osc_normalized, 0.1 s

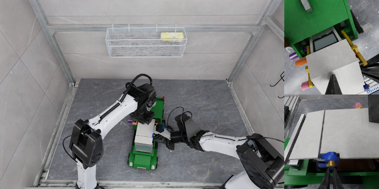R 242 -2 104, 12 84 -53, 99 -14 0, 6. L 307 55 166, 8 -15 -99, -52 -85 9, 0. Camera -111 65 899, 63 0 -78, 0 -100 0

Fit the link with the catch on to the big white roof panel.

[0.000, 0.000, 0.000, 0.000, 0.000, 0.000, 1.00, 0.000, 0.000, 0.000, 0.000, 0.000, 0.000, 1.00]
